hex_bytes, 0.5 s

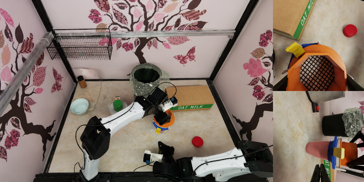R 119 780 289, -24 40 89, 5 -91 42, 0. L 154 725 434, 55 80 23, 38 0 -92, 80. Camera 905, -1 76 65, 100 1 0

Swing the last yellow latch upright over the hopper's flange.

81F7EA8077D37E87A7FFF800800800800800800960
